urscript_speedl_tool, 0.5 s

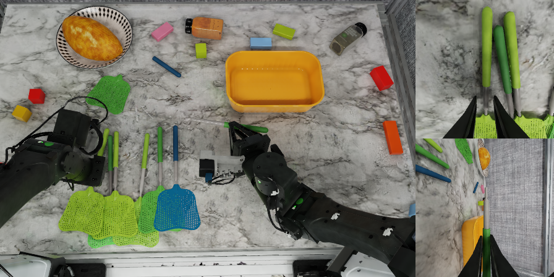R 68 711 297, -40 28 87, 3 -95 32, 12. L -263 829 231, 2 99 17, 99 0 -15, 27. Camera 850, 2 93 36, 100 -2 0

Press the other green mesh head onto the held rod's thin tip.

speedl(in_tool([0.000, 0.000, 0.000, 0.00, 0.00, 0.00]), a=5) # right
rq_move(255) # right
speedl(in_tool([0.000, -0.001, -0.001, 0.00, 0.00, 0.00]), a=5) # left
rq_move(178) # left
